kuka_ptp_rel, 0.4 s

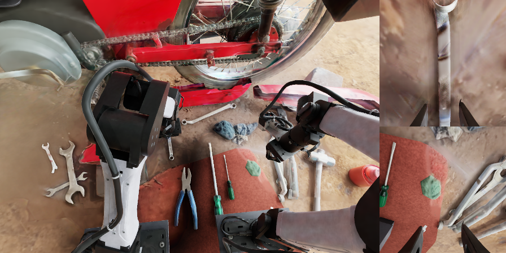R joints -26 93 48 -47 0 -51, 221 -288 154, -1 0 -100, 42 -91 0, 44. L joints -18 134 71 -23 -2 -23, 373 70 18, 9 1 -100, 10 -100 -1, 34. Camera 72 43 703, 44 -9 -90, -9 -99 6

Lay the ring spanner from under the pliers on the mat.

R: GRIP(44.1)
L: PTP_REL {A1 0.07, A2 0.21, A3 0.31, A4 -0.28, A5 0.19, A6 0.07}
L: GRIP(7.9)
